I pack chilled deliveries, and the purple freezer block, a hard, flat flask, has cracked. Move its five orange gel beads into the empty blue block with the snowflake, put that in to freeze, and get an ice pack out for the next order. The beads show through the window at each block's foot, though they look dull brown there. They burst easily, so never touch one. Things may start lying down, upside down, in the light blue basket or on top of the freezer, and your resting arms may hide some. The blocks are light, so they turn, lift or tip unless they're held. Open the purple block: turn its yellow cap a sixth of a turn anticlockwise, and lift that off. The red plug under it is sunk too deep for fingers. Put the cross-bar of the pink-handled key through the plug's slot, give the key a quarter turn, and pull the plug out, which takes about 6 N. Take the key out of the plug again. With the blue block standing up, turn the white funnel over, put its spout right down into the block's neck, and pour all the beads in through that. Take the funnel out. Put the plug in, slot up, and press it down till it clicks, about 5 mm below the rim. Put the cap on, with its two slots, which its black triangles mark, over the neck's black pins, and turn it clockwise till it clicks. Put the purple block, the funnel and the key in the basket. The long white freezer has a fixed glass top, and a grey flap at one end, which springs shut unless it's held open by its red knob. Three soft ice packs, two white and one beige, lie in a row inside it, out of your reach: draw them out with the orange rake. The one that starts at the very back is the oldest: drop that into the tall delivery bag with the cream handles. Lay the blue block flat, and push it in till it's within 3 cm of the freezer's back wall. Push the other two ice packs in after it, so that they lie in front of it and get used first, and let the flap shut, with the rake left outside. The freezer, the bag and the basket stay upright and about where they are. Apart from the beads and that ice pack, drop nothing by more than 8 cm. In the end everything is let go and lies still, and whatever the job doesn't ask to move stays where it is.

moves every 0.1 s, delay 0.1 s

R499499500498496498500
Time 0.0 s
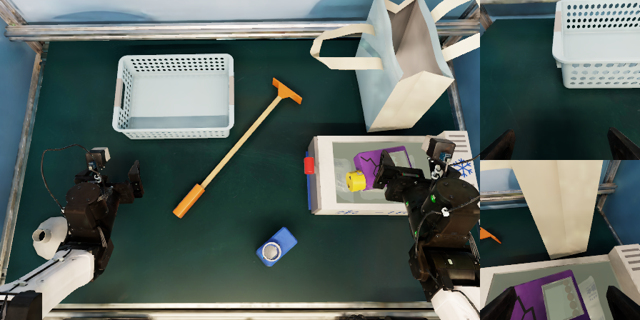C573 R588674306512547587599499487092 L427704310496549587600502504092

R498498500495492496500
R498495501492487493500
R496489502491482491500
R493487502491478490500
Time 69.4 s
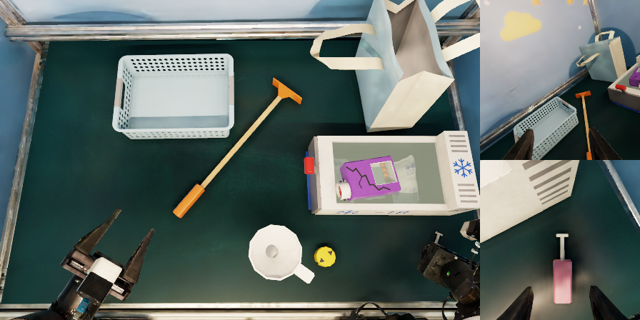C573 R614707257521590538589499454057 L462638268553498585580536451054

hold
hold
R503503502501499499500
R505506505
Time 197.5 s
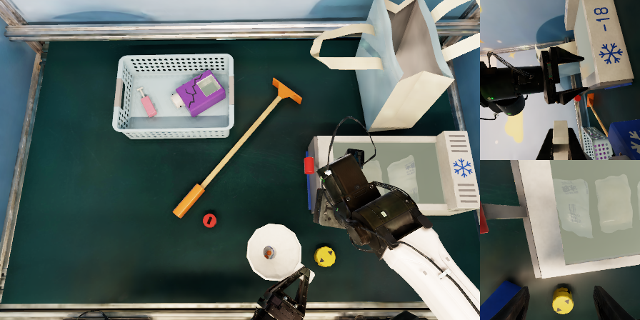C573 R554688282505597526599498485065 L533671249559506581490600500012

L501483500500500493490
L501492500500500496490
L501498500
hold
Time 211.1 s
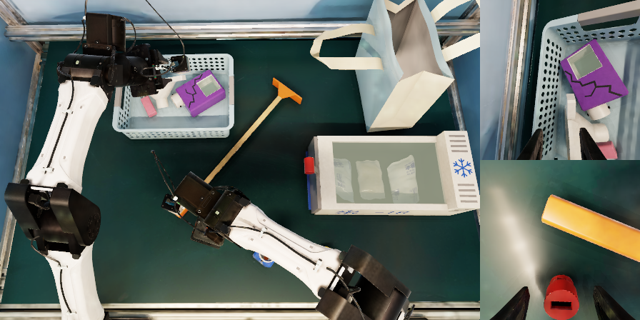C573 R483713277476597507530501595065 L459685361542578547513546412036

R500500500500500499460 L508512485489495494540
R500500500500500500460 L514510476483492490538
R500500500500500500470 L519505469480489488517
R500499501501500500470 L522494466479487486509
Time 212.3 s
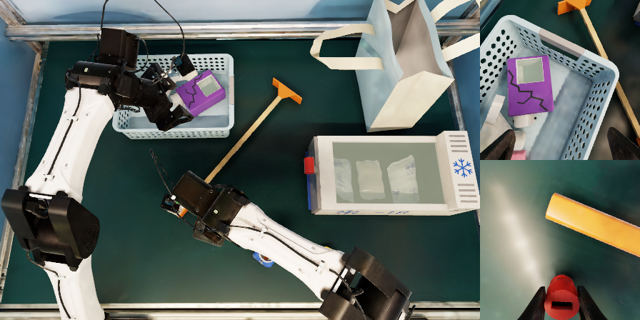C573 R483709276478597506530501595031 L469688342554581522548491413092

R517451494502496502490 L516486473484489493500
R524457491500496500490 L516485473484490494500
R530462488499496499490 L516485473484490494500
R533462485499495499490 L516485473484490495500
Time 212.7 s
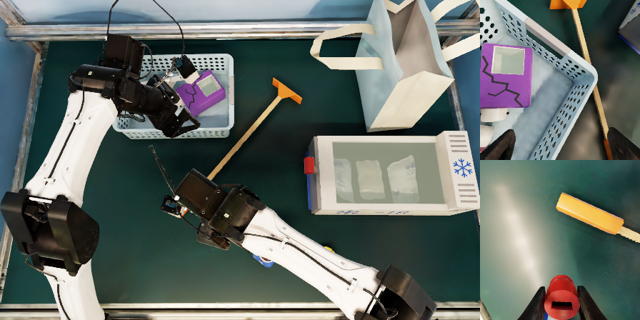C573 R487696274476597507527500596031 L472687336557581514557474422092

R535463484499494499490 L516486472483490495500
R534464484499494500490 L515487472483490495500
R535466483499494500490 L515487471483490496500
R538468482499493500490 L515488471483490496500
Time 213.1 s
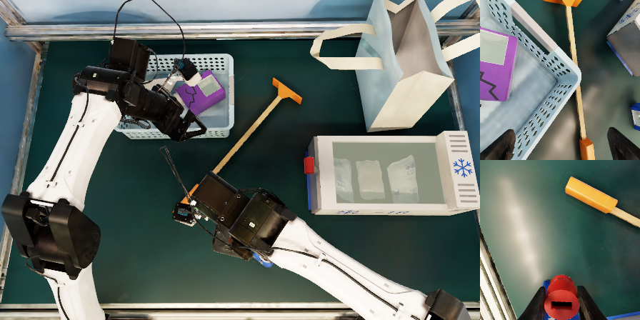C573 R496685269476597506522500598031 L475687330560580508562460433092

R538471482499493499490 L515487472483490497500
R539475479499492499490 L515487471483490497500
R539480476498492499490 L515488470482489497500
R537485476498492499490 L514489471483490498500
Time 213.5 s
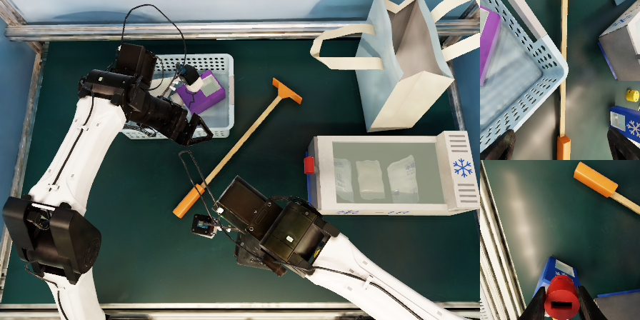C573 R506677263476597504516499599031 L478687324561579501567449446092

R527496484499494501490 L515489470481489498500
R517507491500495502490 L517489468479488498500
R509514497499496502490 L518490465476486499500
R502513501500498502490 L518490463475486499500
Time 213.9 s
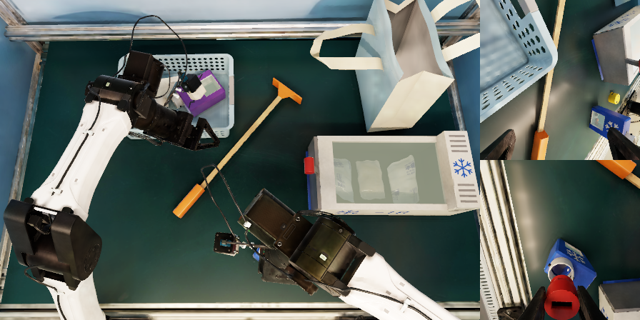C573 R515677257478597501510501599031 L482687318563577494571439464092

R497505504501499504490 L518491463474485500500
R496499504502499504490 L517491462474485501500
R497496504502499504490 L516492463474485502500
R497495504501499504490 L517492463474485502500
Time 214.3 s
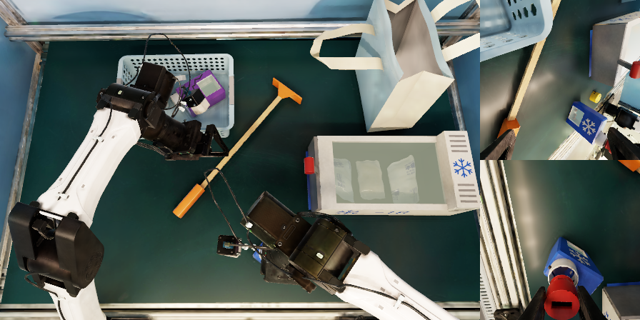C573 R516681257478598500509502600031 L487688309565575485574434490092

R498495503501500503490 L516493464473486503500
R499495503501500503490 L516493464473486504500
R499495502 L516494465474486504500
R499496502 L515496464473486505500
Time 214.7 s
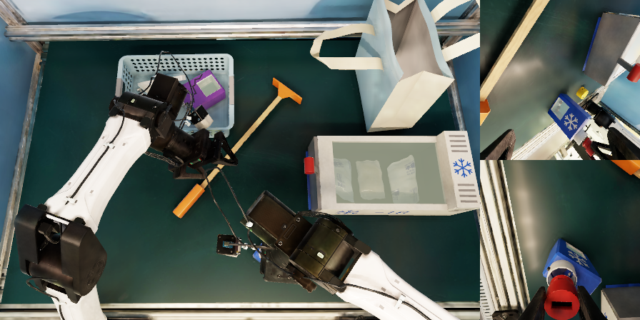C573 R516680257476597501509501600031 L491689301566572476575436515092

R499498501 L516495465474486506500
L516495468475486506500
L517495468476486506500
L517496469476486507500
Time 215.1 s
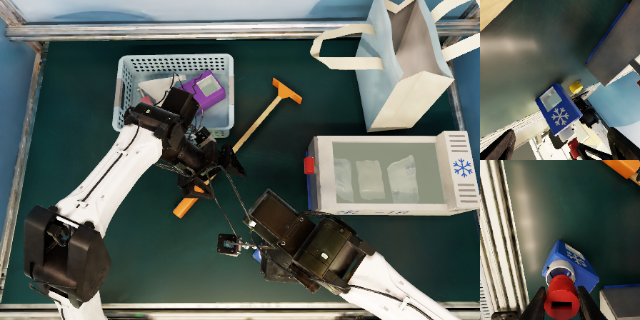C573 R515679258475597502509501600031 L496691292566568467575447540092

L516497470476486507500
L516497469476486508500
L515498468475487509500
L515498468475487510500
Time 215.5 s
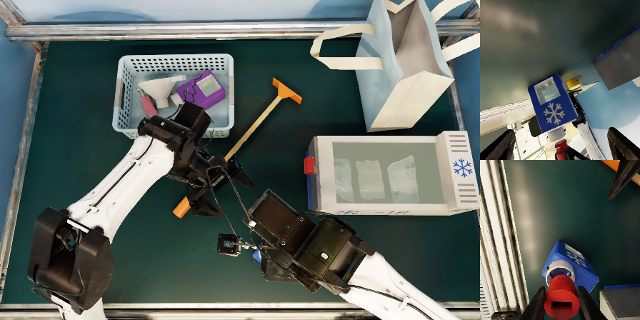C573 R515679258475597502509501600031 L500693284566564460572464560092

L515498469475488510500
L513499470476488511500
L510497476481491509500
L510496480486492507500
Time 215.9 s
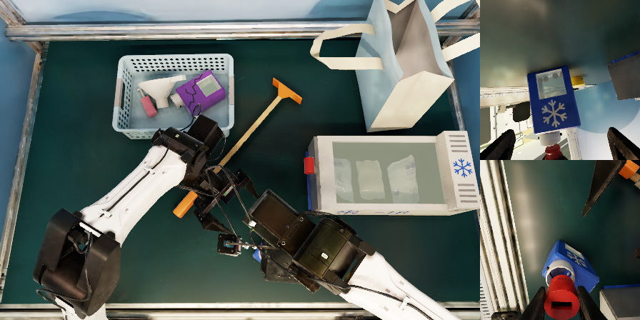C573 R515679258475597502509501600031 L505695277565560453567484573092

L510496483489494505500
L510496484491495504500
L510495485492496504500
L508494487494497503500
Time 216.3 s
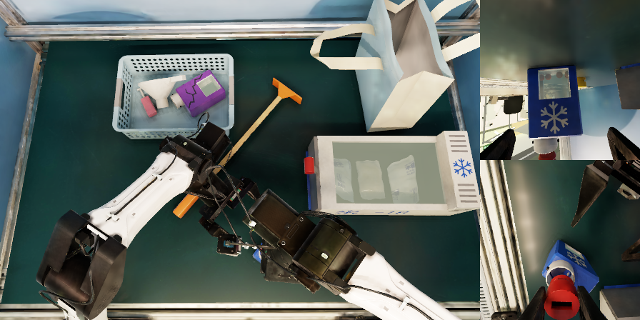C573 R515679258475597502509501600031 L507697273565558451563494578092

L506495487495498503500
L505496487496499502500
L504496486496500502500
L503495487497500502500
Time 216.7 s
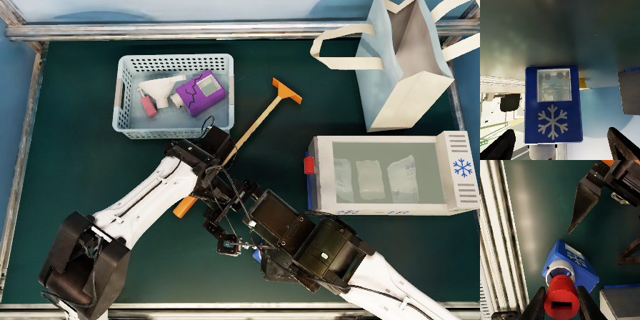C573 R515679258475597502509501600031 L509698272565558451561498579092

L502494489497500502500
L501493490
L500492491
L500492491
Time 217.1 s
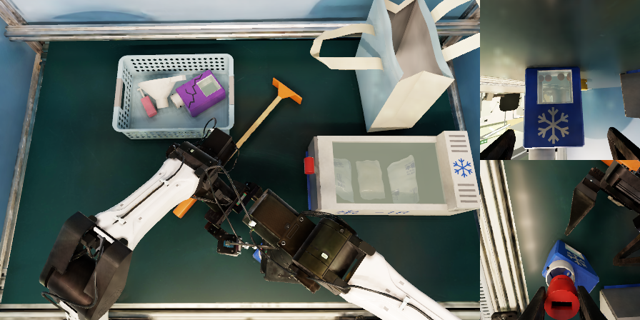C573 R515679258475597502509501600031 L510698271565558451561499579092

L500492490
L500493491
L499495493
L498499495
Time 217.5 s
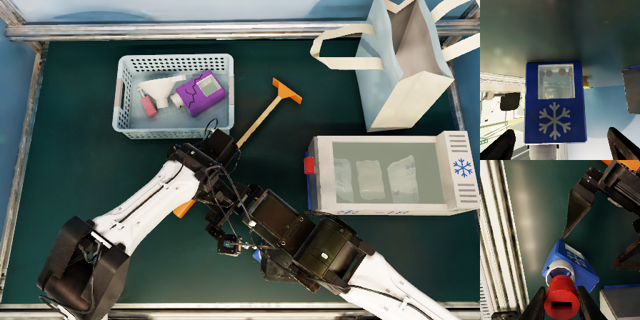C573 R515679258475597502509501600031 L511697270565558451561498579092

L498501497
L498501499
hold
hold
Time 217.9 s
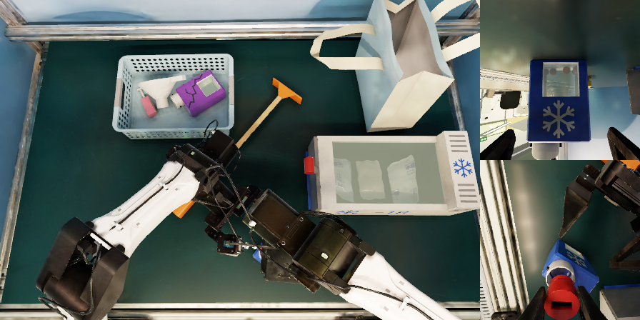C573 R515679258475597502509501600031 L510696269564557449561501579092

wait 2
L504499499501499499500
L507497497
L510497495501498499500
L514495495501498498500
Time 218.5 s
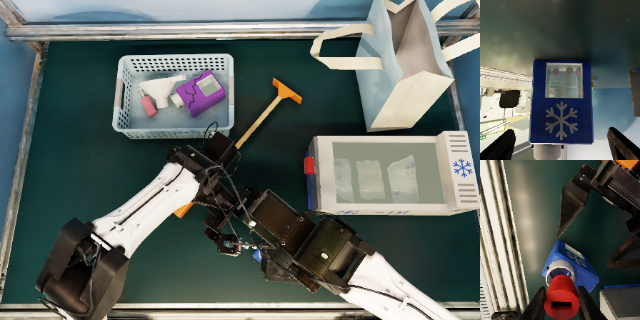C573 R515679258475597502509501600031 L510697267564557449561503579092

L513497496502498498500
L511500499502499498500
L510502500502499498500
L510503501502499498500
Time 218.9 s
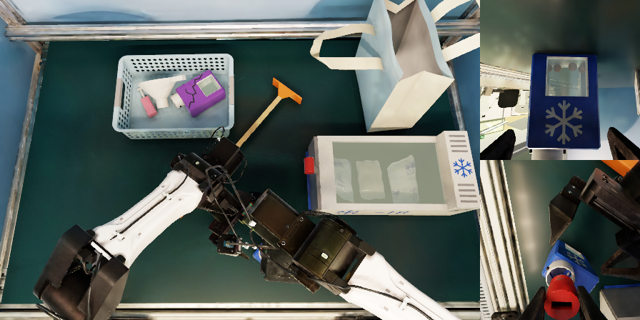C573 R515679258475597502509501600031 L513696265564557449560503580092

L509504500
L510504499
L510504500502500498500
L510505500502500498500
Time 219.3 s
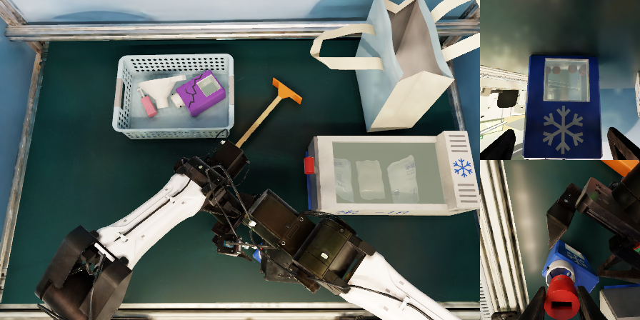C573 R515679258475597501509501600031 L514698264564557449560504580092

L510505500502500498500
L509507499
L510509498
L510510498
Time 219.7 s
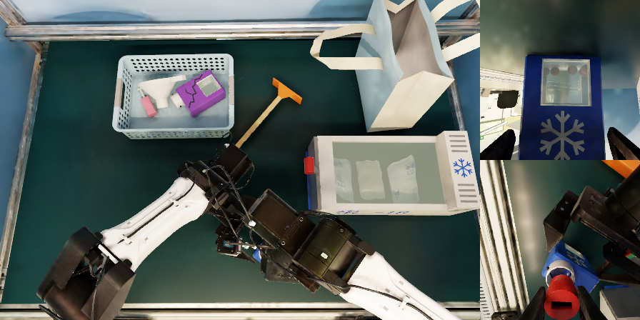C573 R515679258475597501509501600031 L516699263565557449560503580092

L510509500
L510509500502499499500
L509509501
L508510500
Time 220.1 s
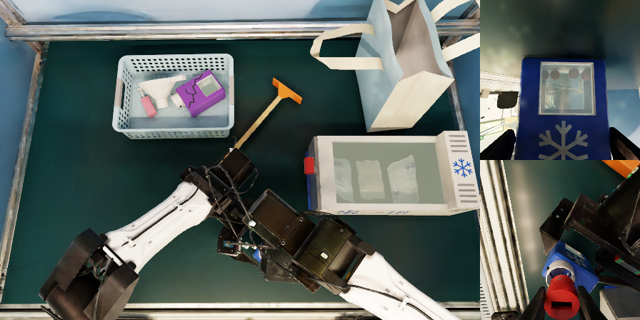C573 R515679258475597501509501600031 L518700261565557450560503580092

L507508502
L506506503
L505503503
L504501502
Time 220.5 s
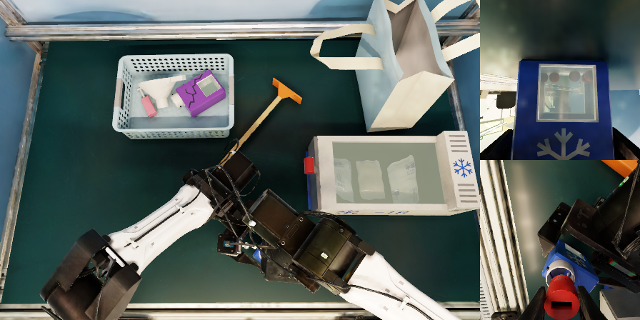C573 R515679258475597501509501600031 L519701261565557450560503580092

L504501502
L503501502
L503501502502500499460
L503501502502500499460
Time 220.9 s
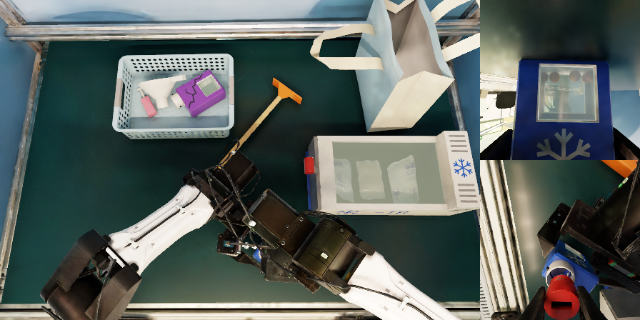C573 R515679258475597501509501600031 L519701261565557450559503580086

L503501502502500499460
L503501502502500499460
L503501502502500499460
L503501502
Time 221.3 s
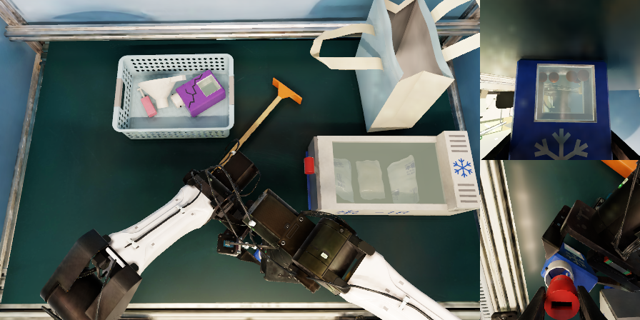C573 R515679258475597501509501600031 L519701261565557450559503580080

L502501502
L502501502
L501501502
hold
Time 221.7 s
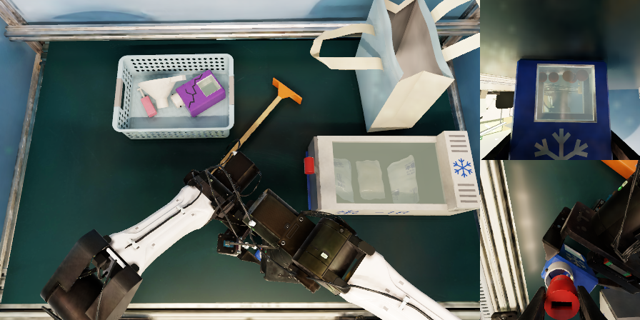C573 R515679258475597501509501600031 L520701261565557450559502580080

hold
hold
hold
hold
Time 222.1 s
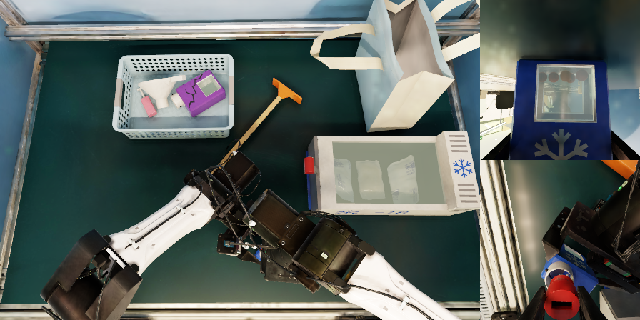C573 R515679258475597501509501600031 L520701261565557450559502580080

hold
hold
hold
hold
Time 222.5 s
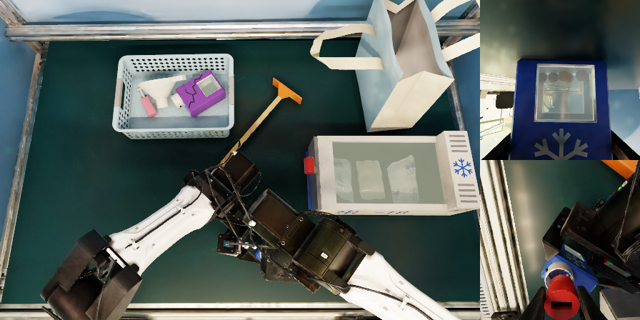C573 R515679258475597501509501600031 L520701261565557450559502580080

hold
hold
hold
hold
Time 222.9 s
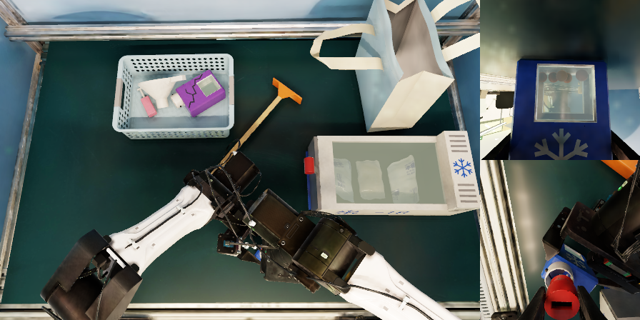C573 R515679258475597501509501600031 L520701261565557450559502580080

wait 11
R501500499502501501490
R501501499505502501490
R501501498504501502490
R502501496501500502490
R500500497501500502490
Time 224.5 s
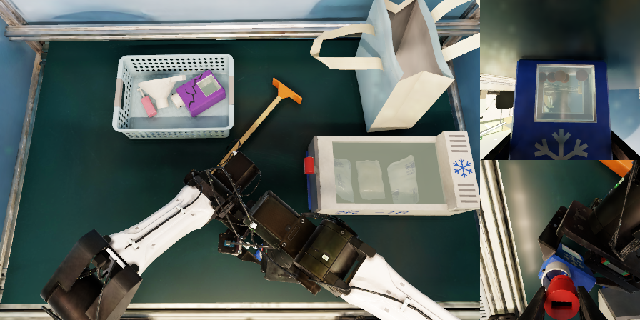C573 R516680258475597504510498600031 L520701261565557450559502580080

R500502497502500501490
R500505497
R501508496
R500506496
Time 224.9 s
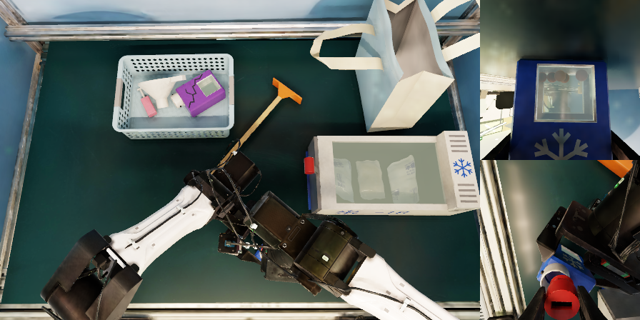C573 R516681259475597505510498599031 L520701261565557450559502580080

R500500500500500500490
hold
hold
hold
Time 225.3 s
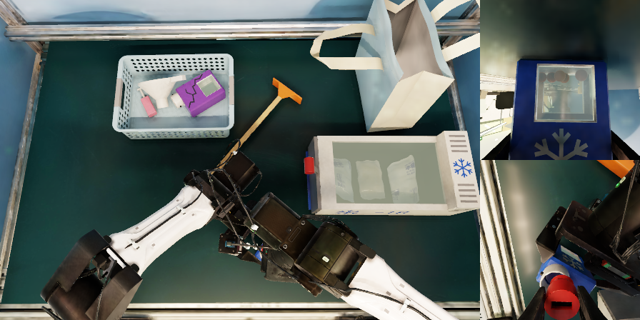C573 R516681259474596505510497599031 L520701261565557450559502580080

R500498499
R500495499
R501493499
R501493498
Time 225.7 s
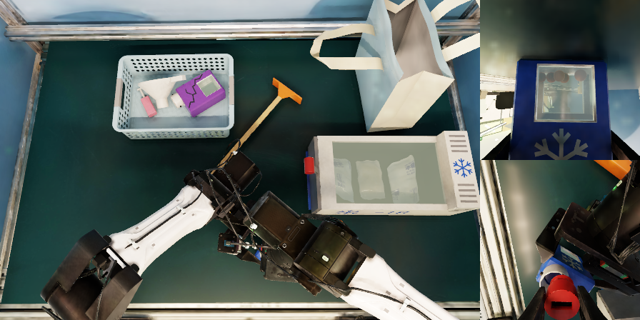C573 R515680259474596506510497599031 L520701261565557450559502580080

R502496498
R502499498
R503500498
R502501498
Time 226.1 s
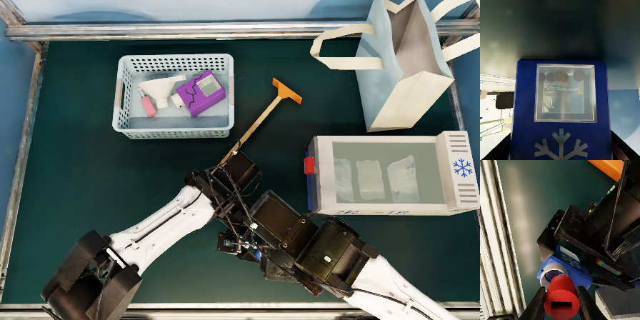C573 R515679259474596506510497599031 L520701261565557450559502580080

R501500498
hold
hold
hold
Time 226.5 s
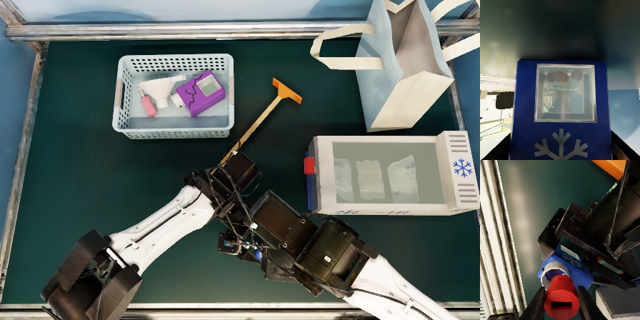C573 R515679259475597505510497599031 L520701261565557450559502580080

hold
hold
hold
hold
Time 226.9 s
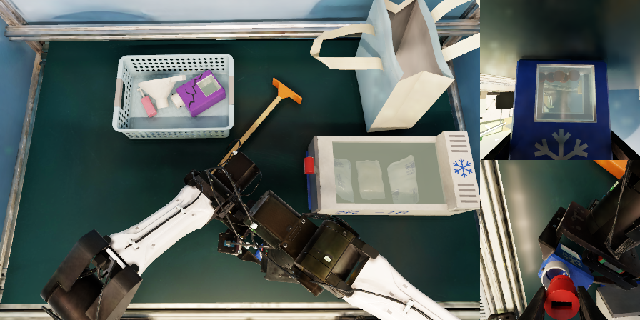C573 R516679259475597505510497599031 L520701261565557450559502580080

hold
hold
hold
hold
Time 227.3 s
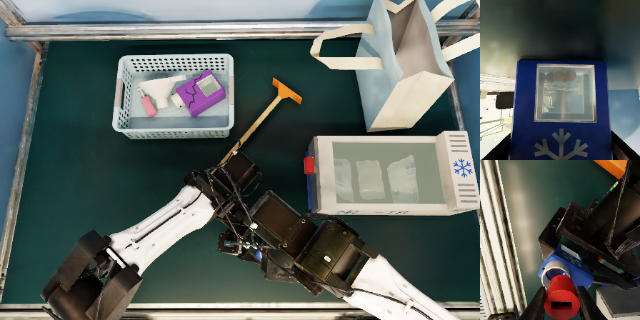C573 R516679259475597505510497599031 L520701261565557450559502580080

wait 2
R500501498
R500501496
R500503495
R500504493
R500506494
R501507496
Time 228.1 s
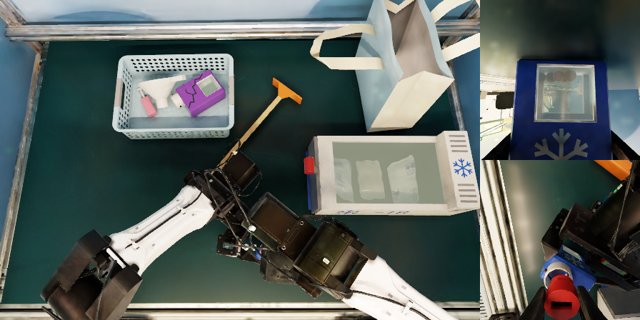C573 R515679258475597504509498600031 L520701261565557450559502580080

R502506498
R501504499
R501502500
R501502499
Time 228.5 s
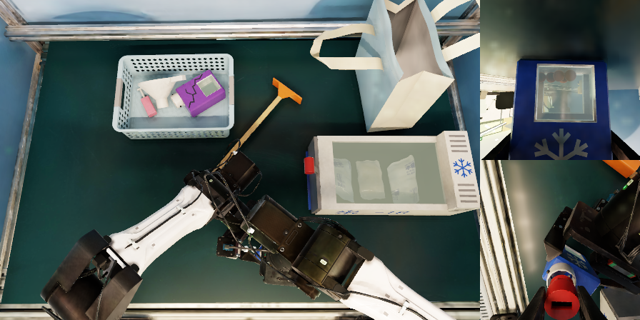C573 R515680257476597504509498600031 L520701261565557450559502580080

R501502499
R501502499
hold
hold
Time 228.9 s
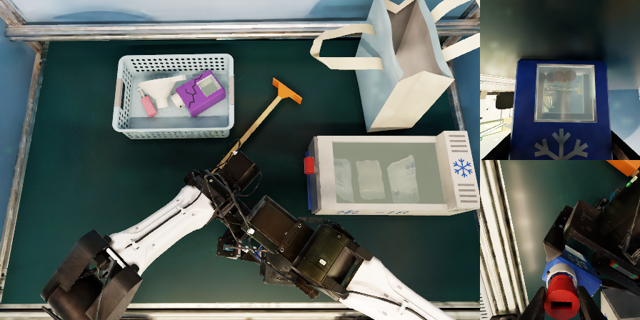C573 R515681257476597504510498600031 L520701261565557450559502580080

R500497500
hold
hold
hold
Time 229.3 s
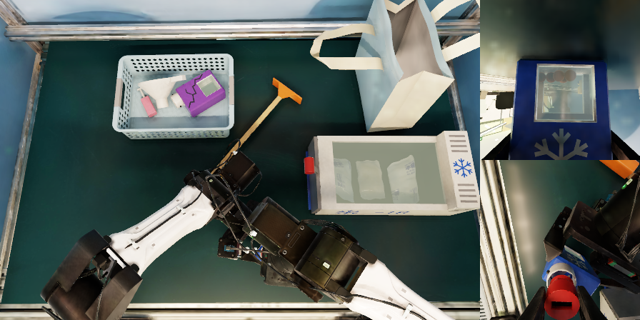C573 R515680257475597505510497599031 L520701261565557450559502580080

hold
R500502501
R499504501500500501490
R499507501
R499509501
R498506501
R498505502
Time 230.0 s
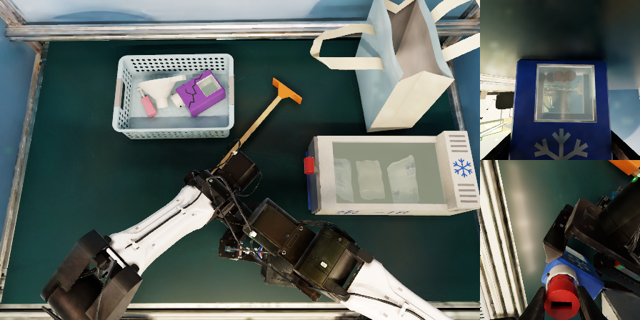C573 R516683257475597505510498599031 L520701261565557450559502580080

R498506502
R499506501
R499506501
R498506501
